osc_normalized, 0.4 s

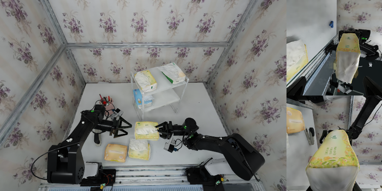R 186 -19 197, -1 100 2, 1 -2 100, 38. L 195 133 195, -6 -95 -31, -2 -31 95, 93. Camera -126 58 874, 64 -2 -77, -2 -100 1

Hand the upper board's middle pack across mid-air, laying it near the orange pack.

[0.000, 0.000, -0.002, 0.000, 0.000, 0.000, 0.53, -0.058, -0.320, 0.030, 0.004, 0.001, 0.049, -1.00]
